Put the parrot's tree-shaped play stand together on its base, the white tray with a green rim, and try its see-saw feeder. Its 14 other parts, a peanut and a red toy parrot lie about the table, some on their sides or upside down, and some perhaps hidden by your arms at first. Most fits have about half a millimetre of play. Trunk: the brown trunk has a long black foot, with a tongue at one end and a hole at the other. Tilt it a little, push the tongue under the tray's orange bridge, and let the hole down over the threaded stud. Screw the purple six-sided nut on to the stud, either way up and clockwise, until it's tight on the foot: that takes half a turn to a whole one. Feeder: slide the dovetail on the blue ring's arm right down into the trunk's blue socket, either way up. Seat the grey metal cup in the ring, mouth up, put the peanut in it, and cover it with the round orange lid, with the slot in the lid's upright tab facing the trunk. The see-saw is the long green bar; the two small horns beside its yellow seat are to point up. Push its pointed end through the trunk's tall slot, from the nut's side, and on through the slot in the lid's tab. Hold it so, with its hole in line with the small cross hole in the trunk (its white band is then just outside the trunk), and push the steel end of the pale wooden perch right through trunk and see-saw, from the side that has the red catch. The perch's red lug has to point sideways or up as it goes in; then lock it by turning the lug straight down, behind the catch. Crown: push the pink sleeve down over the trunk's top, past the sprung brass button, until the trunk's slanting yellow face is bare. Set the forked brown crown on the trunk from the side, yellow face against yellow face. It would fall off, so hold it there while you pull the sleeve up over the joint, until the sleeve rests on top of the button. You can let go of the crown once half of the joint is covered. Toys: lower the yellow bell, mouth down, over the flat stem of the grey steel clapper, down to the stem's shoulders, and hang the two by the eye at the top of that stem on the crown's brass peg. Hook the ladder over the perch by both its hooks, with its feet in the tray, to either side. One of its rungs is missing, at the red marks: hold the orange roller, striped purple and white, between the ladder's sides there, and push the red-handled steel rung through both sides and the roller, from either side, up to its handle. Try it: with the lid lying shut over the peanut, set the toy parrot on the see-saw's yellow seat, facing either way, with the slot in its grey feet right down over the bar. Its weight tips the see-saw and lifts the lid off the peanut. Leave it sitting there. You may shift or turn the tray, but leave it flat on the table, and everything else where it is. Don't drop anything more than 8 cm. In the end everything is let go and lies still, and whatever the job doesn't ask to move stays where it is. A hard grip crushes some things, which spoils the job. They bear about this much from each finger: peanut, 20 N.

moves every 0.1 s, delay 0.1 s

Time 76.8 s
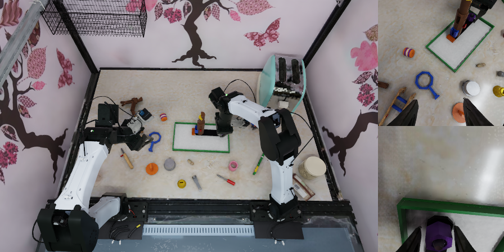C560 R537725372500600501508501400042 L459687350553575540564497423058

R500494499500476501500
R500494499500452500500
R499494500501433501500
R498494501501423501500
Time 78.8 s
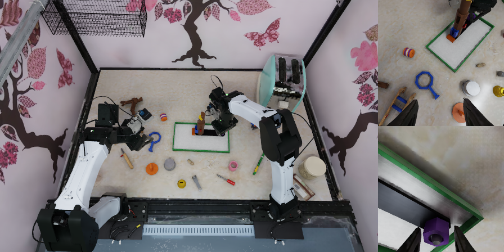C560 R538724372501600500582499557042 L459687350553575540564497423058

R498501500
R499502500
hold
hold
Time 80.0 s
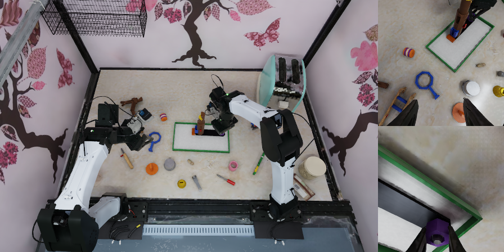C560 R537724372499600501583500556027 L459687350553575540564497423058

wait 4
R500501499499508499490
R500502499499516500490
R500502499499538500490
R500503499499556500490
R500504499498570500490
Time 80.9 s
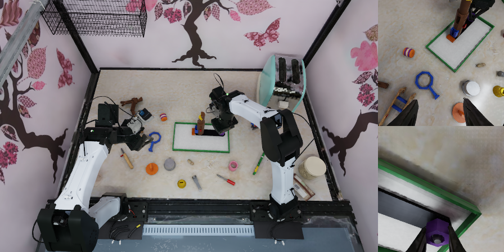C560 R537723372499600501592500538027 L459687350553575540564497423058

R500504499498577500490
R499504499498580500490
R499504499499582500490
R499504500499572500490
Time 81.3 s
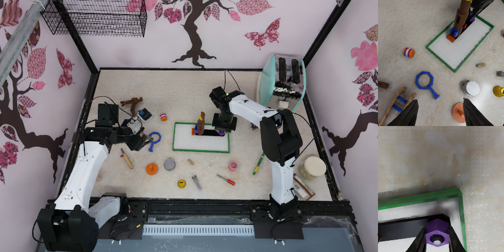C560 R537724372500600501595501468027 L459687350553575540564497423058

R499504500499561500490
R500504500499553500490
R499503500499548500490
R499503500499547500490
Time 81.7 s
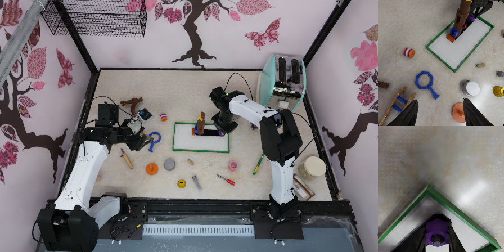C560 R537724371499600500561501421027 L459687350553575540564497423058

R499503500499547500490
R500503500500541499490
R500500500500500500490
R500500500500500500490
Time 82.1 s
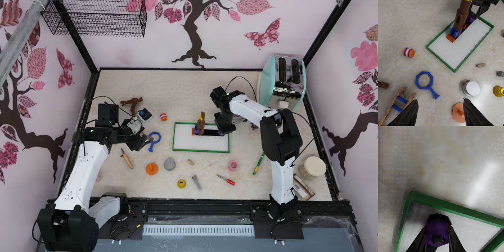C560 R537724371499600500531500405027 L459687350553575540564497423058

hold
hold
hold
R499500500500499500529 L500506503495500504475
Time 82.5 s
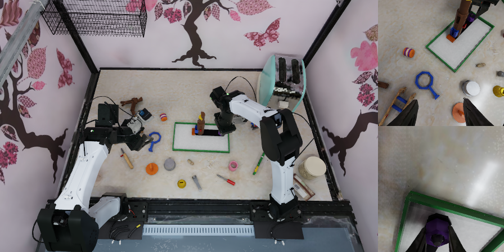C560 R537724371499600500531500405027 L459687350553575540564497423058

R499500499500499500529 L501512506491500507475
R500492500500498500525 L499519509486499512484
R502483500501496500506 L497521509484499516500
R504476500502493501500 L494523508483498520500
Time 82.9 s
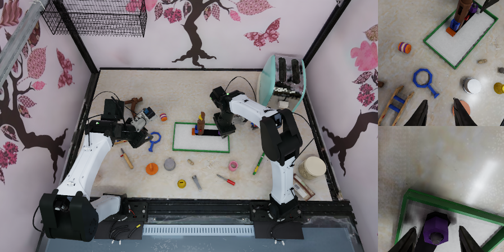C560 R537724371498600499532499405055 L459691352548582532563493422034

R505471499503491502500 L492525507482498522500
R507468497505487504500 L492525507482499523500
R509466497506484506500 L492525507481500524500
R511471495507480507500 L497524509483502522500
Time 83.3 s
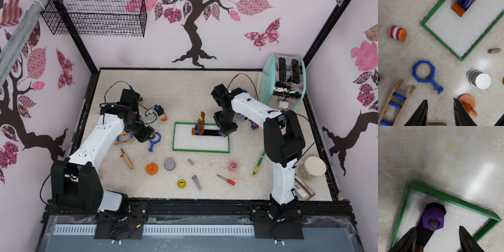C560 R537718370495600499540501408055 L460699356531594516562492422034

R513478491506477506500 L501523509485503519500
R513484490507475506500 L501526506486504518500
R511485493509473507500 L500528504486504517500
R510484495511473507500 L497534501487503517500
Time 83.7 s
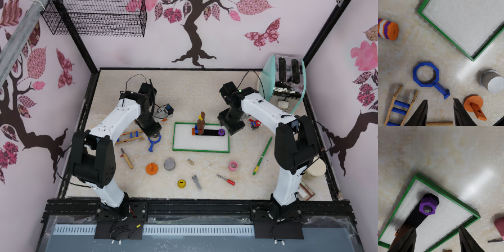C560 R541712367488599501557507418055 L463707361514599501559492420034

R508483497513472508500 L496538500489503517500
R507483498515472507500 L494527497493502513500
R508484498515472507500 L494513498496501509500
R508483499516473507500 L494501500500499505500
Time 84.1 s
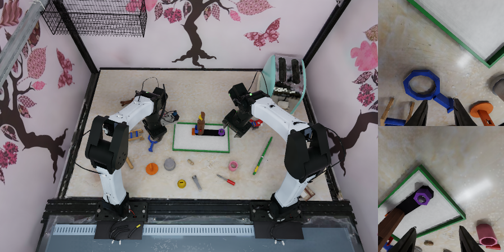C560 R544708363481598505575518436055 L463718361501599490557491418034

R508484499516473506500 L496498501500499503500
R507484499517473506500 L496499500
R506484498518473505500 L497499500
R506484498519473505500 L497499499
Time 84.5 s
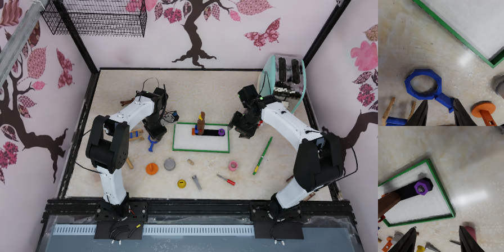C560 R547704361474596510587528459055 L462718361499600490557493418034

R506484499519474504500 L498499499
R506484499520474504500 L498499498
R506484500520474503500 L499500498
R507484499521474503500 L499501497
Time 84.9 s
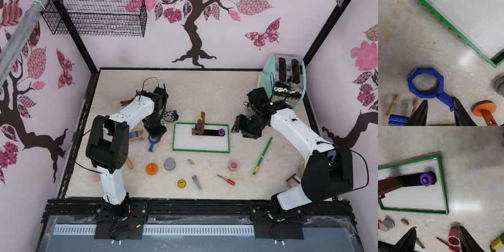C560 R550701358468593515592535484055 L462717362498600491557494418034

R506484499522474503500 L500501498
R506485499522475502500
R505485499522475501500
R505484499523475501500
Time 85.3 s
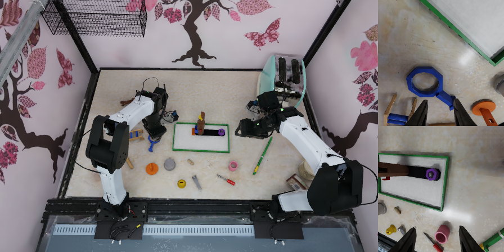C560 R553697356462590522592536511055 L462717361497599490558494418034

R506484499523475500500
R506484498524476500500
R505484499524476499500
R505485498524476499500
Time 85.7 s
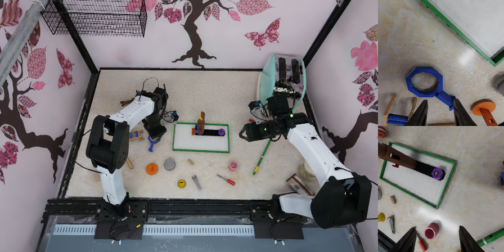C560 R556694353457586528587532537055 L462718361497599490558493418034

R505485499524476498500
R502489500519482499500
R501489500518484499500
R501490500517485499500
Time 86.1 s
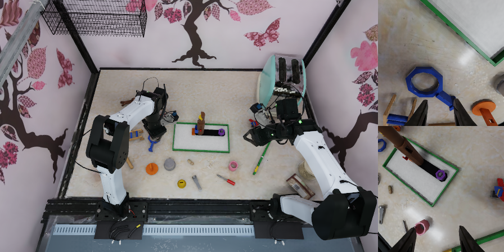C560 R558691352453582533579522557055 L462718361497599490558493419034

R502489500518486499500
R502489500518486498500
R502489500518486498500
R502489501518486498500
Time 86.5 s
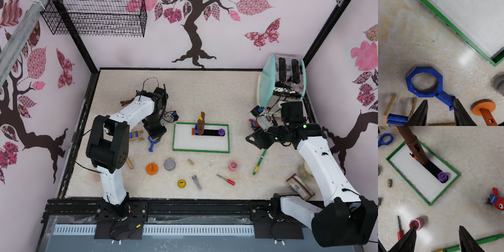C560 R560689350451579537572512568055 L462718361497599490558493419034

R502491501515489499500
R499493502511492500500
R498495503508495501500
R498497503506497501500
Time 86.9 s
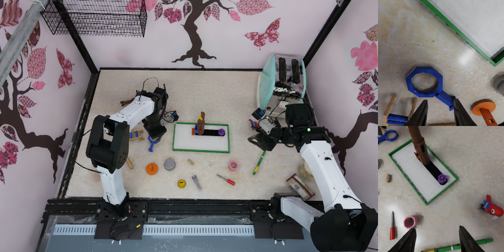C560 R561687350450577540566504575055 L462718361497599490558493419034

R498497504506498501500
R498497504505498501500
R499496504505499501500
R499496503504499501500
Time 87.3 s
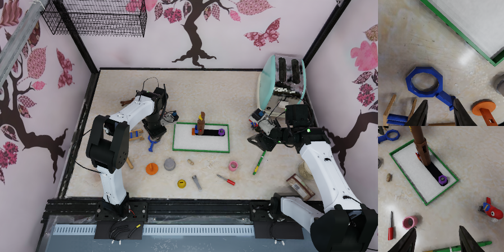C560 R560687350449576541564502577055 L462718361497599490558493419034

R499498502
hold
hold
hold
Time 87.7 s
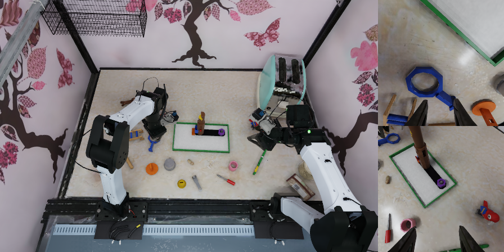C560 R560686351448574543563500577055 L462718361497599490558493419034

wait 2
L500505499
L500509498
L499515498
L499519496
L499519497
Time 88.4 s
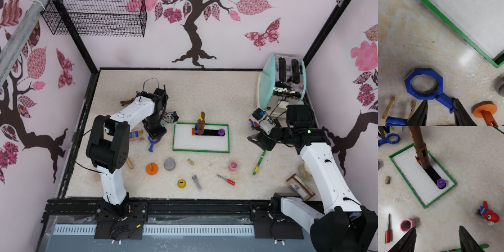C560 R560686351448574543563500577055 L462719361497599490558493419034

L500516499
L501514500
L501513499
L500511498
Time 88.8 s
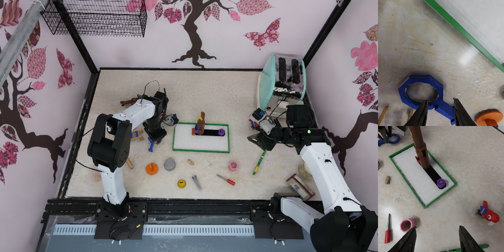C560 R560686351448574543563500577055 L461724360497599490558493419034

L500510498
L500511498
L500509498
L500508497
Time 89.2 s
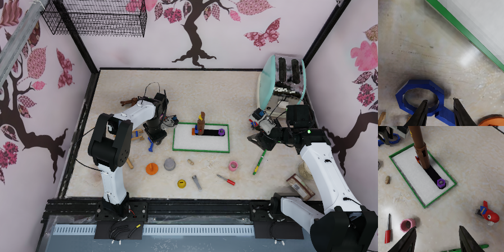C560 R560686351448574543563500577055 L461726360497599490558493418034

L500505498
L500504498
L500504497
L500504497
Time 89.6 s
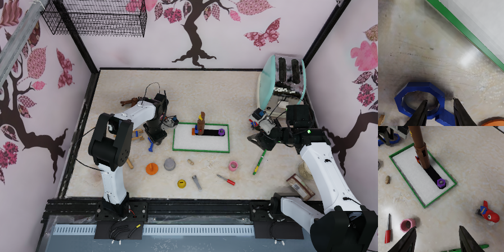C560 R560686351448574543563500577055 L461727361497600490558494418034

L500503497
L500502498
hold
hold
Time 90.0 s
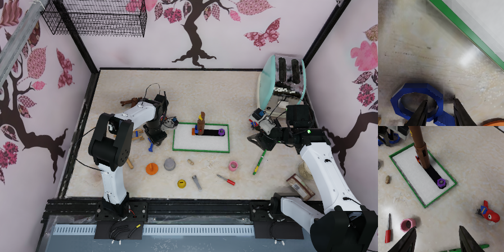C560 R560686351448574543563500577055 L461727360497599490558493418034

hold
hold
L500500500500500500467
L500500500500500500467
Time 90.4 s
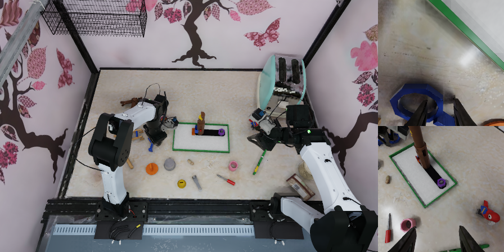C560 R560686351448574543563500577055 L461728360497599490558493418028

L500500500500500500480
L500500500500500500493
L500500500500500500493
L500500500500500500493
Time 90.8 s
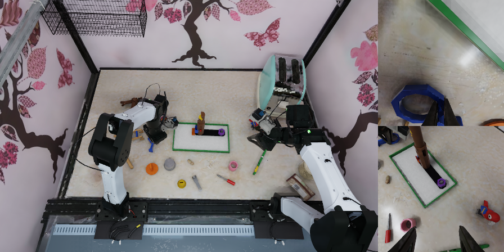C560 R560686351448574543563500577055 L461728360497599490558493419008

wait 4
L500495500
L500491500
L501486501500497501493
L503481502500495501493
L506478505502491501493
L507477507502487501493
L509479507502483501493
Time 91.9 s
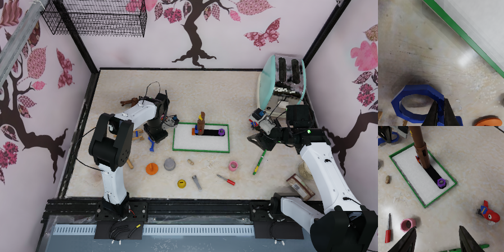C560 R560686351448574543563500577055 L463725360497599489562493422008

L511480509502479502493
L513483510502476502493
L513486509502474502493
L512489508501472502493
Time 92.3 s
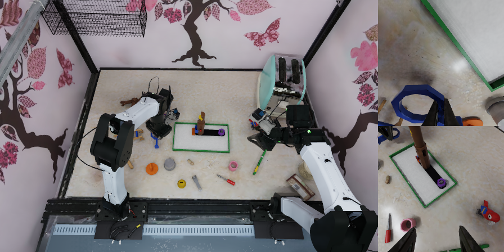C560 R560686351448574543563500577055 L467720363498600492575496434008

L512489508501471502493
L513489510501471502493
L514489511501471502493
L513489510501471502493
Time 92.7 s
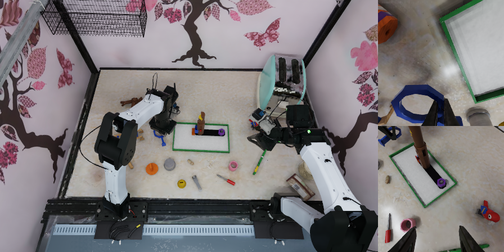C560 R560686351448574543563500577055 L472718366499600493590498456008

L512489509501470502493
L512489509501470502493
L512489510501470502493
L513489510501471502493
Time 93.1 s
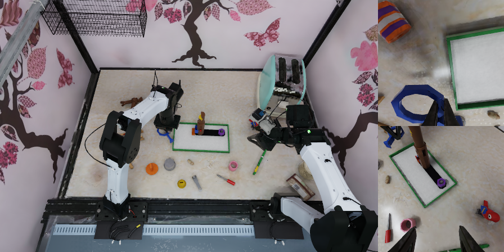C560 R560686351448574543563500577055 L477717368500600495598499482008

L512489509501471502493
L512489509501471502493
L511489509501471502493
L511489509501470502494
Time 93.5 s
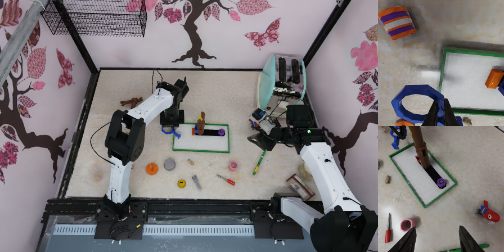C560 R560686351448574543563500577055 L482714372501600496600500509008

L511489509501470502493
L511490509501471501493
L511490509501471501493
L510492508501472502493
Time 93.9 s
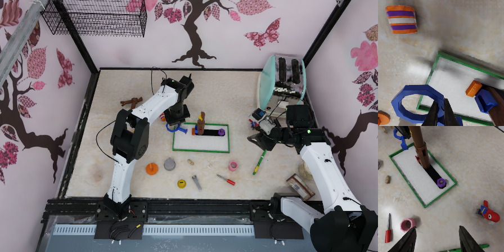C560 R560686351448574543563500577055 L487712375502600498593499535008

L510493508500473502494
L509497506500477502493
L507500504500481502493
L504500502500486502493
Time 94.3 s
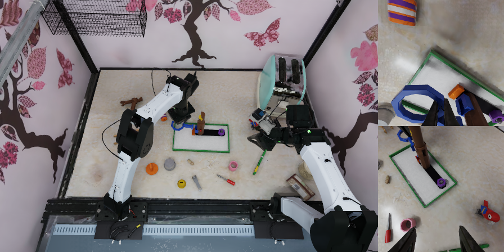C560 R560686351448574543563500577055 L492712377503600499582498557008

L504501502500490502494
L503501503501493502493
L503502503501495502493
L503502503501496501493
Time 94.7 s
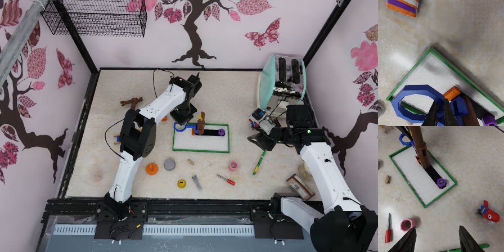C560 R560686351448574543563500577055 L494714377502600498577499564008

L503501504501497501493
L501499505502498501493
L501498505
L500498505
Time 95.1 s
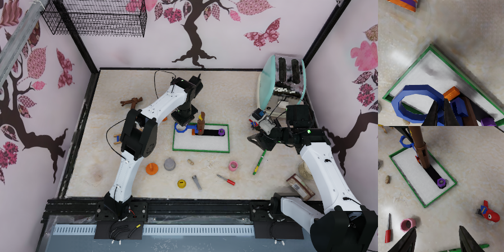C560 R560686351448574543563500577055 L495714376502600498575500566008

L500498505
L500498505
L500498505
L499498505
L498498504
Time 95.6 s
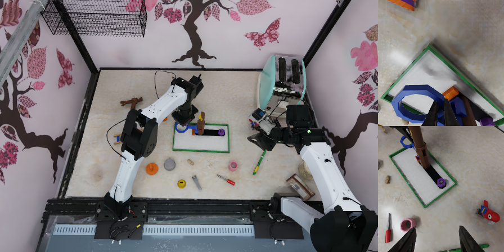C560 R560686351448574543563500577055 L495714377502600498575500567008

L498498503
L498499502
L498500501
hold
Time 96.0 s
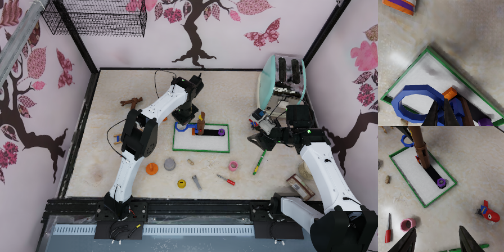C560 R560686351448574543563500577055 L495714378502600500575499566008

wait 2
L500500499
L500500498
L500501498
L500502498
L500504498
L500505498
L499506498
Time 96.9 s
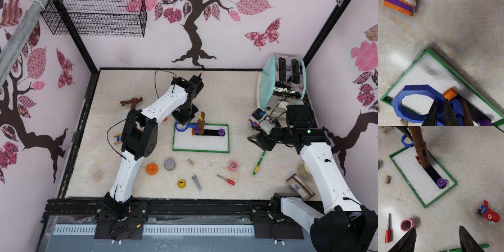C560 R560686351448574543563500577055 L495714378501600500575499566008

L500506498
L500506499
L500504500
L500503500
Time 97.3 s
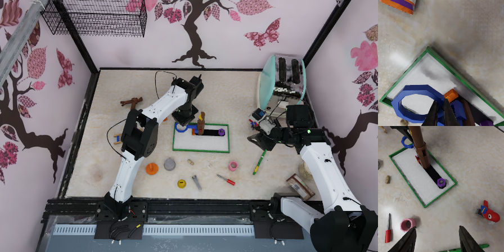C560 R560686351448574543563500577055 L495715377501600499575499566008

L500503500
L500503500
L500503500
hold
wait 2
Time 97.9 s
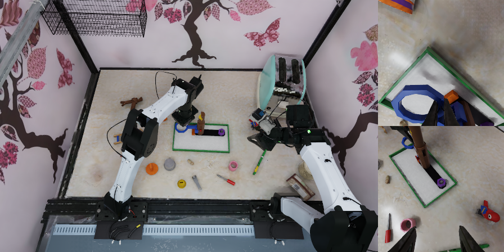C560 R560686351448574543563500577055 L495716377501600499575499566008

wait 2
L500501500
L500503499
L501505499
L501506500
L501505500
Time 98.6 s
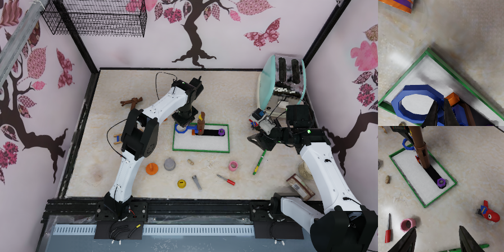C560 R560686351448574543563500577055 L495718377501600499575499567008

L501507500
L501508500
L501508500
L501506500
